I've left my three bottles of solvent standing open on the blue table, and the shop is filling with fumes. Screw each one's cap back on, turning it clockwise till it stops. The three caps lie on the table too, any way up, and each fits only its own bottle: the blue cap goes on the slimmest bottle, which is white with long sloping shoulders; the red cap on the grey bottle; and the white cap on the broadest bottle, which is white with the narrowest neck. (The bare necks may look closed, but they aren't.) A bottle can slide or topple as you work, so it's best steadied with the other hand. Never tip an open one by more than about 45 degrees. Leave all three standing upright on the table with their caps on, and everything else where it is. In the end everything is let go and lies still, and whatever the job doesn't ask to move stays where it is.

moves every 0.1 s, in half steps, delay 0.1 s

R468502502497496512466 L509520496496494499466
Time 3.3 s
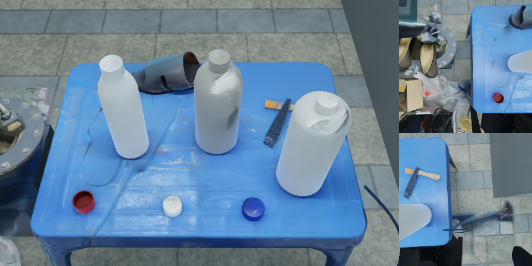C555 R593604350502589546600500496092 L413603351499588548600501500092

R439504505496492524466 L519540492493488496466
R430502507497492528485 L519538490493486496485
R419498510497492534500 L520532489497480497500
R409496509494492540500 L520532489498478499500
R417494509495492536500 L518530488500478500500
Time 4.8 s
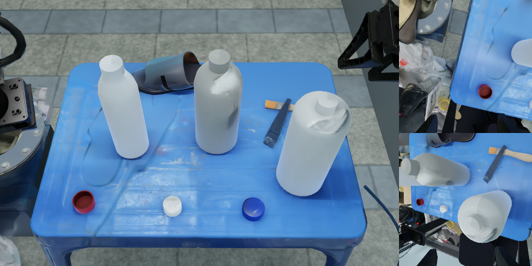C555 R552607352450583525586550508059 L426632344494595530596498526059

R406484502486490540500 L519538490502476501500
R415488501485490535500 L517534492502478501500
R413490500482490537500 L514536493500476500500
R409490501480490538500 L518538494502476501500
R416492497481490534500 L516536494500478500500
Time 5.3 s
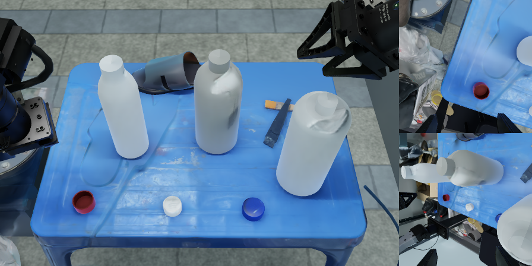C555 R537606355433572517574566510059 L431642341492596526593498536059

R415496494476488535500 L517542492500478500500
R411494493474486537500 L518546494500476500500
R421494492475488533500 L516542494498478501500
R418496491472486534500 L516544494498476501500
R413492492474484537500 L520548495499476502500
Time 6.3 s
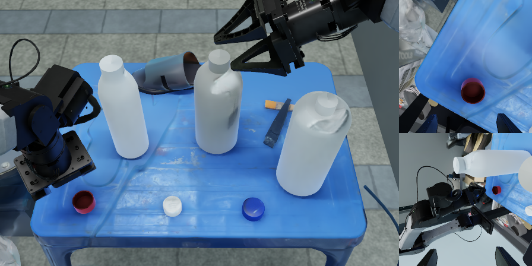C555 R506605357410544493544590505059 L440661336489598517583499556059

R459492489481488518500 L507522498501486502500
R464488488485488517500 L506520500503486503500
R462494488484486514500 L509520498501488502500
R465498491486486513500 L507518498501490502500
R469492492490488514500 L506514502503492503500
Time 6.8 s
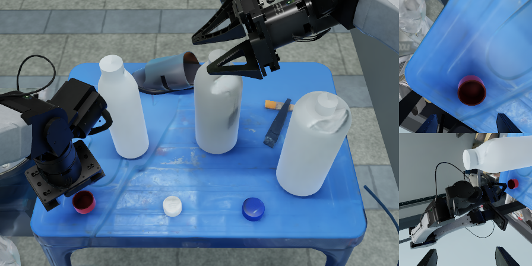C555 R498606357408535484536593498059 L442666334488598515578500562059

R473484493493490513500 L506514502503492503500
R474484489493490513500 L504514501503492503500
R473488493491490510500 L502514501503494503500
R475490493491490510500 L502512501503494503500
R481490493494492509500 L501508502
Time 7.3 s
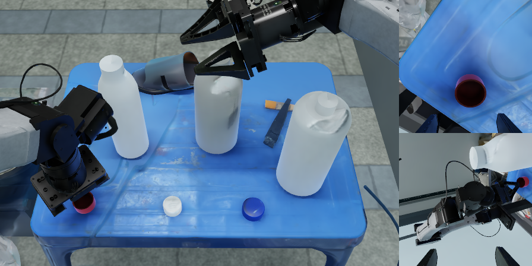C555 R494606357407530480531595496059 L444669334488598514576500565059

R487486493498494508500 L501504504
R492484492498494506500 L498502506
R492486492498494506500 L498500506
R492486492498494506500 L498500506
R492486492498494506500
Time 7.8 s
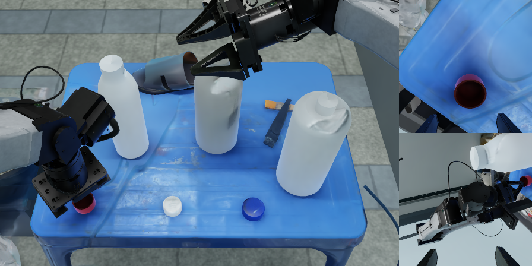C555 R493606357407529479530595495059 L444669334488598514575500566059

R493488494499496504500
R495492497
R498496499
hold
hold
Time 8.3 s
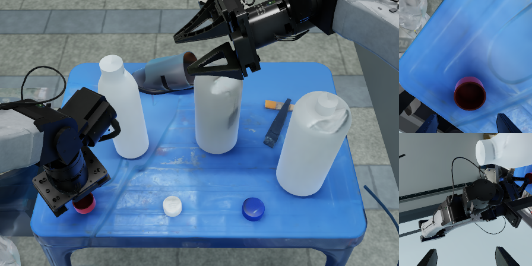C555 R492604356407527476529596495059 L444669334486598515575500567059

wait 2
L499518504
L498532506
L495540503
L494526500
L493520502
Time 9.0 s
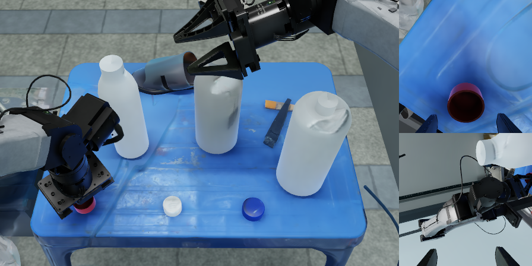C555 R492604356407526476528596495059 L444674335487598516575499567059

L495518505
L493518502
L491518502
L491516504
L491518504
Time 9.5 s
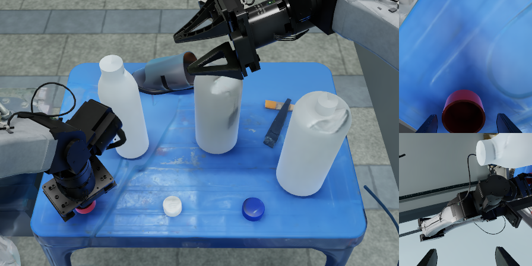C555 R492604356407526476528596495059 L445678336487598516575499566059

L491516502
L491510502498500501460
L491504502498500501460
L493502502498500499462
L493502502498500499461
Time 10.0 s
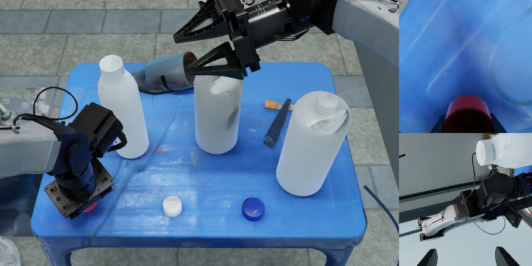C555 R492604356407526476528596495059 L444680336487598516575500566039

L493502502498500501461
L493502502
L493502502
L493502502
L493502502
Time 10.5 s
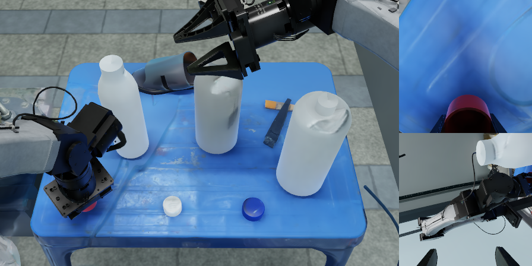C555 R492604356407526476528596495059 L444680336487598516575500566039

L496502501
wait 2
L498486499
L498470499
L499440502
L507412512507500496490
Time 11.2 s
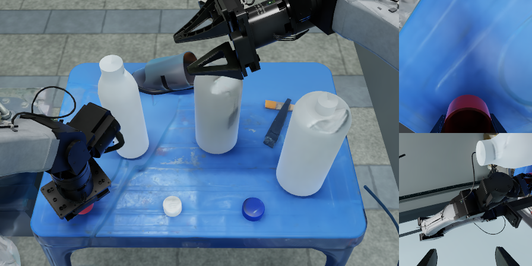C555 R492604356407527476528596495059 L442679334484598511575505566039

L519404532529506493490
L525412538543512493490
L527422532548516498490
L528430526549520500490
L527438522549518502490
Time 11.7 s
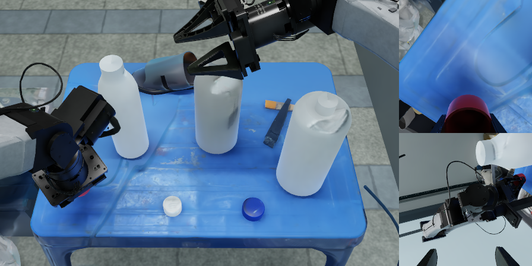C555 R492604356407527476529596495059 L445665338488595529578491562039

L523444516547518504490
L524444519547518502490
L526442519547518502490
L528442518545518503490
L529442516545518503490
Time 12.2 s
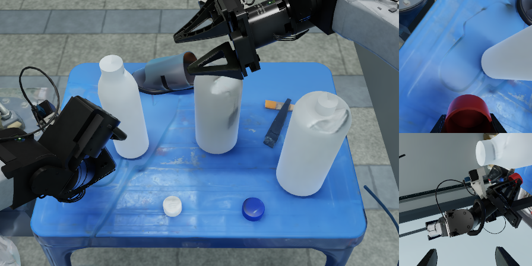C555 R492604356407527476529596495059 L452655343495580559585472545039

L529440516547516504490
L529440516547516504490
L529438514546516506490
L530438512546514508490
L531438508545514510490
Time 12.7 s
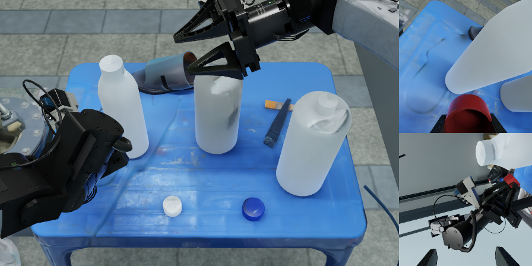C555 R492604356407527476529596495059 L460644349504557582588459524039

L531438508545512510490
L531436506545512512490
L532434504546512514490
L535438501543510517490
L537444499540510521490
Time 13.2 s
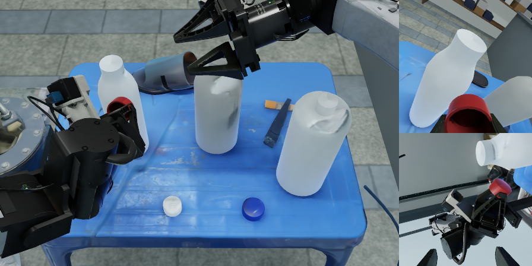C555 R492604356407527476529596495059 L469629353512525596588452501039

L537446499540510523490
L540446498538510522490
L542448497537508524490
L547446496537510524490
L547448494539508525490
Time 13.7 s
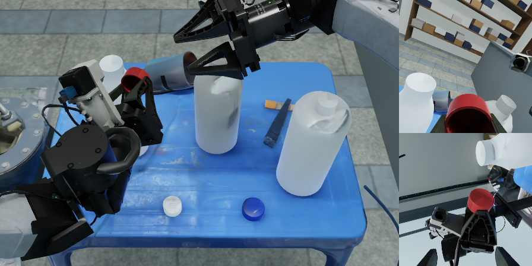C555 R492604356407527476529596495059 L476615355515495599589456484039

L552444491541508525490
L542464490527508524490
L536480489513510522490
L526474488510512511490
L524472488508512502490
